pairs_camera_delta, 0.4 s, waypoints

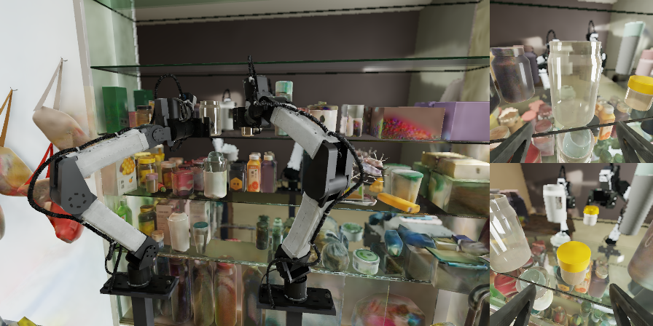R 17 -151 938, -11 -2 99, 99 -2 11, 82. L -164 -140 954, 33 -25 91, 94 5 -33, 94. Camera 637, 0 -98 -21

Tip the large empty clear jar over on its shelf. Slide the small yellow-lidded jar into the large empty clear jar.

R: position x=+0 y=+0 z=+0 grip=-1 | L: position x=+0 y=-15 z=-3 rotation rx=+1.8 ry=+0.2 rz=+0.3 grip=+1
